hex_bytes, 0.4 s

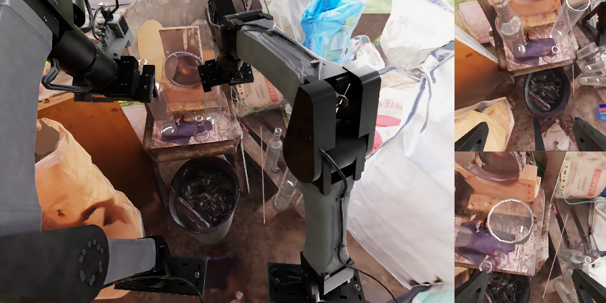R -23 369 527, -16 81 57, 96 -1 28, 92. L -203 266 342, 4 87 49, 100 -1 -7, 92. Camera 576, -3 80 60, 100 3 0

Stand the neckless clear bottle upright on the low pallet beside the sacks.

8227BE8998048077F0000800800800800800800000
